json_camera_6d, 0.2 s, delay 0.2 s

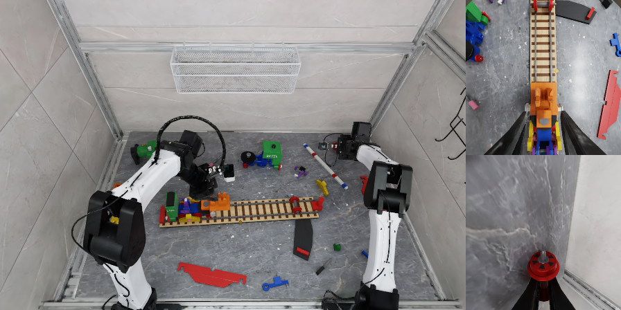R 472 -38 1159, 4 -9 100, 4 -99 -9, 12. L -61 120 856, 49 53 69, 6 77 -64, 46. Camera 888, 1 -64 -77
{"right": {"position": [0.472, -0.038, 1.159], "rotation": [-0.998, -0.045, 0.032, 0.042, -0.995, -0.091], "gripper": 0.012}, "left": {"position": [-0.061, 0.120, 0.856], "rotation": [0.867, -0.358, -0.347, 0.061, 0.768, -0.638], "gripper": 0.046}}

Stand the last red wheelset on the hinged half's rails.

{"right": {"position": [0.452, -0.053, 1.107], "rotation": [-0.988, -0.144, 0.060, 0.141, -0.989, -0.044], "gripper": 0.000}, "left": {"position": [-0.060, 0.120, 0.856], "rotation": [0.867, -0.358, -0.346, 0.062, 0.767, -0.638], "gripper": 0.046}}
